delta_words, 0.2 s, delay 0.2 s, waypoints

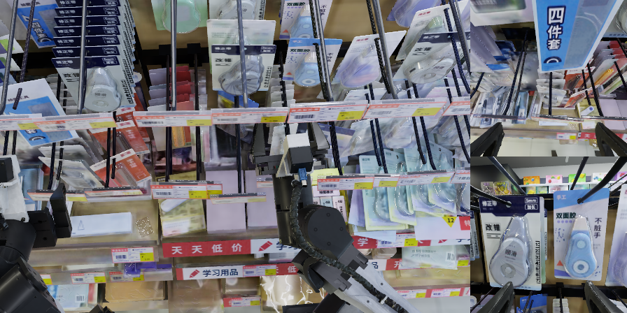R 74 757 363, -10 -31 94, 99 1 11, 72. L -311 802 253, -7 56 83, 100 1 8, 93. Camera 1213, 0 93 36, 100 0 0

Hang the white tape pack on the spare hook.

R left 31 down 1 away 1 tipnear 1 cw 2 tipright 1 open 1 L right 0
